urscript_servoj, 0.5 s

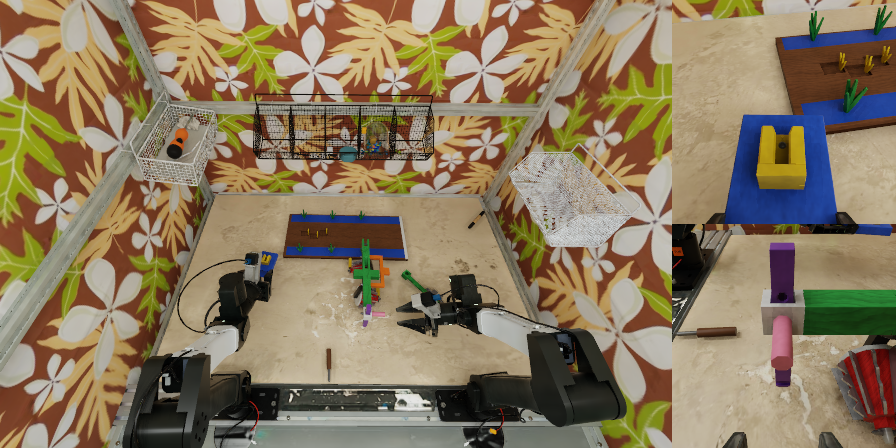R joints 6 76 23 -7 -73 -61, 195 -120 99, 3 96 -26, 100 -3 0, 34. L joints 2 68 13 31 10 5, 333 284 96, 90 -15 -41, -17 -99 -2, 51. Camera -109 64 874, 63 0 -78, 0 -100 1
servoj([0.1042, 1.3343, 0.4054, -0.1259, -1.2791, -1.0583]) # right
rq_move(160) # right
servoj([0.0315, 1.1826, 0.2354, 0.5359, 0.1771, 0.0958]) # left
rq_move(113) # left

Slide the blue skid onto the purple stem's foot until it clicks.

servoj([-0.4198, 0.7786, 0.1142, 0.2638, -0.2893, -0.1151]) # left
rq_move(225) # left
